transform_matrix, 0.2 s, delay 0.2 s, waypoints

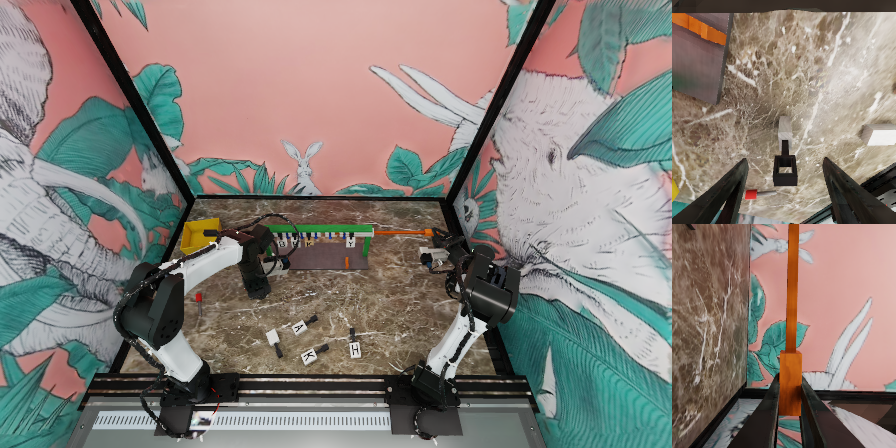R 449 -400 158, 88 47 -1, 1 0 100, 18. L 281 185 76, 0 1 -100, -89 -45 -1, 78. Camera -118 -55 897, 63 -1 -78, 0 -100 1
right matrix: -0.469 0.013 0.883 0.449 0.883 -0.004 0.469 -0.400 0.010 1.000 -0.009 0.158; gripper: 0.018
left matrix: 0.452 -0.892 -0.001 0.281 -0.892 -0.452 0.014 0.185 -0.013 -0.005 -1.000 0.076; gripper: 0.078

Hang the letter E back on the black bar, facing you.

right matrix: -0.455 0.013 0.891 0.448 0.891 -0.004 0.455 -0.401 0.010 1.000 -0.010 0.158; gripper: 0.014
left matrix: 0.451 -0.892 0.000 0.281 -0.892 -0.451 0.014 0.185 -0.012 -0.006 -1.000 0.076; gripper: 0.072
